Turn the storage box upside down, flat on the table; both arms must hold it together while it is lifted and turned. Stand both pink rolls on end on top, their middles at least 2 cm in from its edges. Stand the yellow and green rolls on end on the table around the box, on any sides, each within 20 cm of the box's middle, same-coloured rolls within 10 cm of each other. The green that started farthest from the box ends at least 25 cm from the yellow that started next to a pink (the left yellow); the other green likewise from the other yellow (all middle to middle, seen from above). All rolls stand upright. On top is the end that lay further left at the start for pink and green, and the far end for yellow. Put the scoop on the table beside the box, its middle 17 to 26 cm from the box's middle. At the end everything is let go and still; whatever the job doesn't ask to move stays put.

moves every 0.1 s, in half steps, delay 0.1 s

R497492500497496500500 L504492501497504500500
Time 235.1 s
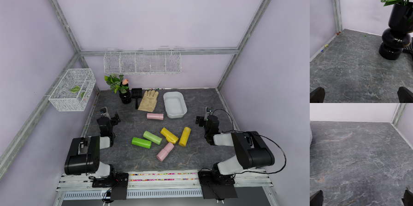C551 R592695379516540591599491487092 L420688376476529593596492527093

R492484501496492499500 L509484502495510503500
R482466490484480497500 L524468494483522504500
R472442484475468495500 L539450488476534506500
R454420477468450494500 L560434482468550510500
R435424466461434493500 L575442474460564513500
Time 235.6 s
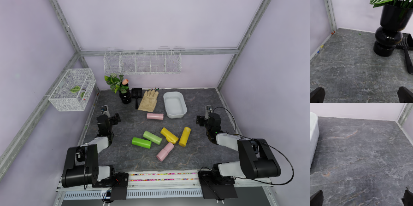C551 R589686378506545589599489499092 L424679376487534593599496516093

R426458458450424491500 L587464469455572516500
R422488452445418490500 L592480463455576516500
R424498451445418490500 L597504459450580515500
R423496448450418491500 L600514459450582515500
R418492446452416491500 L596514461453580515500
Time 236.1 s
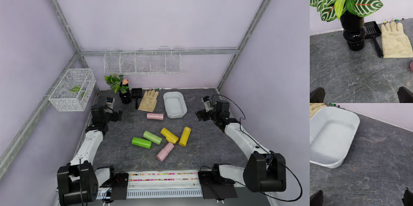C551 R578674376473565571589489544092 L438669374519554582596506473093

R415486443454416492500 L592514457453578515500
R419486441456418494500 L588508452456578515500
R424486438456420494500 L584498451459576515500
R437490444463432495500 L580498450460574513500
R449488452469444497500 L577498447460572513500
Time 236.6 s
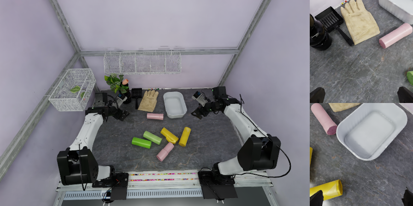C551 R566669374453580538561498579092 L453668371542574552574505433093

R464492462477460499500 L562500455467560511500
R472492474484472500500 L548498462471548509500
R486492483493486502500 L532498472479532506500
R496492492499496502500 L521496481486522504500
R498492493 L510494488494510500500
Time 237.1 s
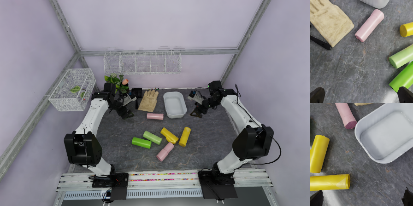C551 R563668372451583526549502587092 L461668369547583529553500415093

R497492495 L502492494500502497500
R495492493 L500492497
R495492493 L501492496
R495492493 L504492495
R495492493 L505492494
R497492495 L505492494
R497492495 L504492495
R497492495 L505492494
R497492495 L505492494
R497492495 L505492494
R497492495 L504492495
R497492495 L505492494
R498494496 L505492494
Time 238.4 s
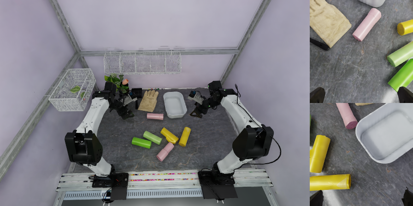C551 R563668372450583525549503587092 L462668369547584528552499415093

R498494499 L504492495
R498494499 L504492495
R498494499 L504492495
R498494499 L504492495
R500494500 L504492495
R500494500 L504492495
R500494500 L504492495
R500494500 L504494495
R500494500 L503494497
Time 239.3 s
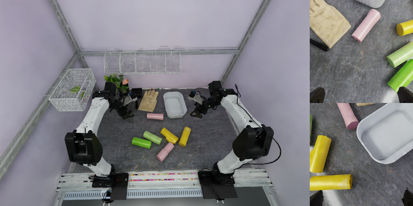C551 R562668371450583525549503587092 L462667369548583528552499414093

R500494500 L501496496
R500494500 L501496496
R500496500 L500496497
L500496497
L500498497
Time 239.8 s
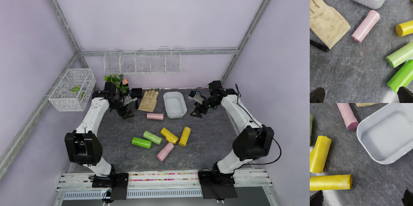C551 R562667371450583525549503587092 L462667369548583528552499414093

hold
R509504505503504500500 L506502505499500502500
R519508511503508500500 L515508513499498504500
R543524526498522499500 L534514516485476505500
R566544540493538499500 L548520520472454508500
R579546565486560504494 L557530520463430510500
R581542584484574507494 L555540515457412513500
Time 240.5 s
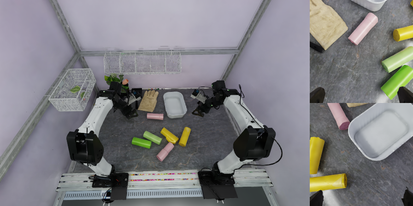C551 R570668375453582532560503580090 L471667369544586526561492421093

R549552602477582509472 L556540521463402513491
R522558613472584511475 L559534532472396511491
R494566618469586508467 L564532536482392509483
R476572618469586505479 L567534536489390507488
R465578612473584504487 L570534536496390502482
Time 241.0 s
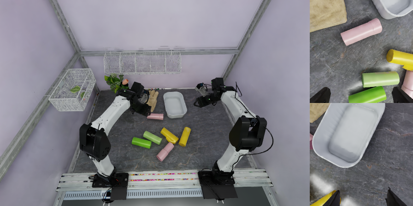C551 R572675394464585538588518544042 L488673369526593526592484464072

R466582605476584501500 L571534537503390500488
R472586592484566497500 L570532538510390495482
R477588583493548496500 L571532540515390492489
R486580559495528496500 L567532539522392487486
R491570545498512496500 L564532539527394484492
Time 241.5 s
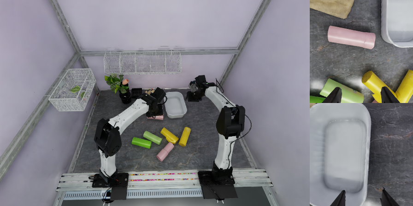C551 R563688408474589538597523512040 L506679370512592536596480518046

R500558531498506496500 L560532538530396481494
R503552521498504496500 L559530539534398476500
R507540511497504495500 L557532541536400473500
R509532502497504495500 L556536539537404471500
R509532502495504496500 L556544542536418473500
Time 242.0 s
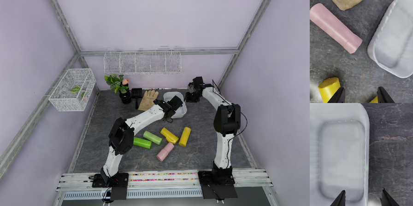C551 R563691410474589537597523511040 L522685372502585552570462561041

R509532502495506496500 L554550541532432478500
R509532502494506495500 L536550541522456490500
R509532502497504495500 L519546542514474499500
R509532502497504495500 L500536534509486505500
R509532502497504495500 L489530528506490508500
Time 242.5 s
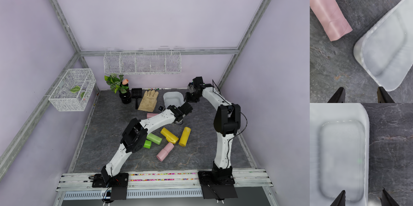C551 R563691410474589537597523511040 L532693376499581558550450571041

R509532502495506496500 L480522517505492512500
R509532502495506496500 L476518506504494514500
R509532502497504495500 L479518503504494514500
R509532502497504495500 L480518504504494514500
R509532502497504495500 L480518504504494514500
R509532502495506496500 L480518504503494515500
R509532502495506496500 L480518504504494514500
R509532502497504495500 L480516504504494514500
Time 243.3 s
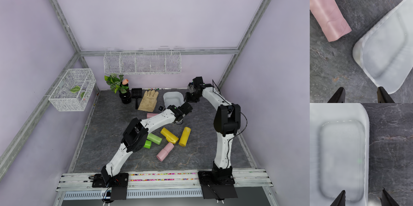C551 R563691410474589537597523511040 L531694376498581558549450571041

R509532502497504495500 L482516506504494514500
R509532502497504495500 L482516506504494514500
R509532502497506495500 L482516506504494514500
R509532502495506496500 L482516506505494512500
R509532502495504496500 L484516507505494512500
R509532502497504495500 L484516507504496511500
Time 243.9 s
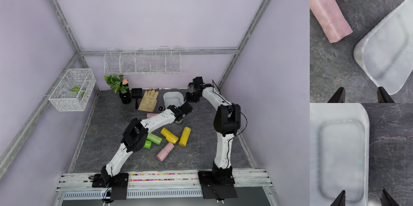C551 R563691410474589537597523511040 L531694376497581559550450571041

R509532502497504495500 L485516505504496511500
R509532502495504496500 L486516504504496511500
R509532502495504496500 L485516505504496511500
R509532502497504495500 L486516504504496511500
R506532502497504495500 L488518505504496511500
R509532502497504495500 L488518505502496510500
R509532502495504496500 L486518504502496510500
R509532502495506496500 L488518505502496510500
R509532502497504495500 L488518505502496510500
R509532502497504495500 L488516505502496510500
R509532502497504495500 L488516505502496510500
R509532502497504495500 L486518504502496510500
R509532502497504495500 L488516505502496510500
R501554514497506495500 L487542518502498510500
R494574526500506494500 L487566534501498508500
R487594546502506494500 L490586555502500507500
R479612558504506493500 L489598569503500505500
R484608547501506493500 L489582559
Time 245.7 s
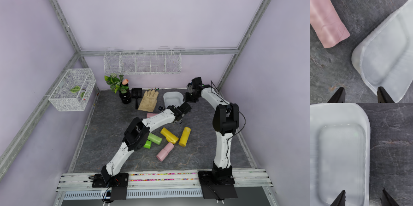C551 R560700414474589537597524511040 L530703384496581559549450572041

R489584535501506496500 L494558544
R498548527504506495460 L498532524505502504460
R503530524504506495460 L501520514502502504460
R503530518502506494483 L499518507502500504482
R500532513 L504516508503502505489
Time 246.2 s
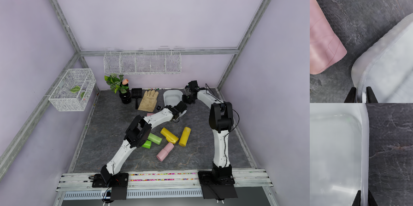C551 R560704417475589539597524509005 L527706389496581559546450573011

R502538510500500494500 L506516502504504508490
R502538510500500494500 L506516502504504508490
R502538510500500494496 L506516502504504508490
R518528497501514493496 L505504497505516507490
R536518483501526493496 L505492494505526507490
R549508455501554496496 L511480496508556506490
R560498433501578496496 L518466500510584506490
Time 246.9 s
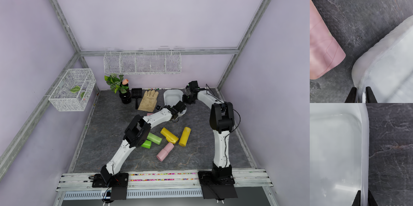C551 R561704415477588541597525502005 L527706389499580560551449569011

R562498418501590496496 L516468506510598506490
R557496420502596494496 L515468516513604506490
R553500416499596492496 L521476534517606504490
R548506407493598489496 L526482543517606504490
R538508412495598490496 L519494540512608505490
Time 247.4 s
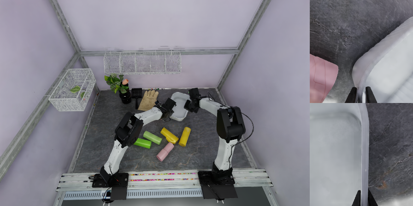C551 R568704397500590544585523453005 L525706391528582549579451537011

R532510417495598488496 L512504532506608505490
R523520436496590489496 L516514537507600504490
R513532451498582487496 L516522537507592501491
R514532465496562486496 L518526531508570499491
R512534476493542486496 L515528523507552498491
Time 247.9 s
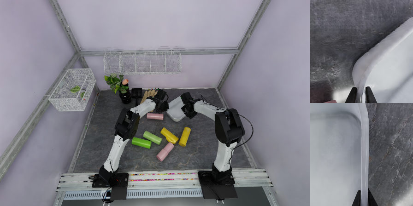C551 R564704388520590539554523419005 L523706402547582532587451498010

R518532481492524491496 L519520508508532499491
R520530486492510494496 L522512505510520501491
R522530487492506494536 L520514501510516501531
R523530485491506492536 L520514501510514501531
R523530485491506492524 L520514501508512499523
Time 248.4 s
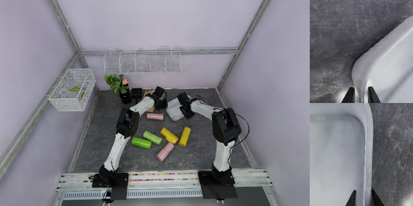C551 R563704388522590538549524416039 L524706404550581530586451488040

R522528487492506491500 L516516503506508500500
R522528487492506491500 L512518505504506498500
R522528487492506491500 L509518505
R514506478492502491500 L502502507507498501500
R509482468492500491500 L492486509510492501500
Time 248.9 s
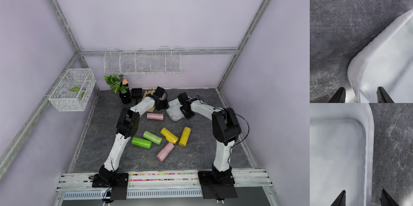C551 R563705388522590538549523416040 L524706403551581529586450487040

R508454462479486503500 L497464503524462494500
R510426464470472517500 L503432497539432486500
R508422499471450544500 L512402489549416473506
R516440524471436562500 L518394489552412463506
R525462542484426571507 L511404496553412450507
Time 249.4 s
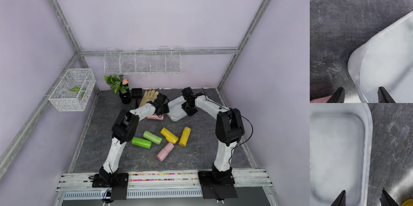C551 R566691391494595529560527425041 L526703392541574554585447508046

R519478548500422574507 L498416499551412443500
R512494557523418569506 L491424498547414435500
R509492570542420568500 L490424494547418430500
R510486574559424563500 L490448494542430436500
R515482575572430561500 L496476489535442443500
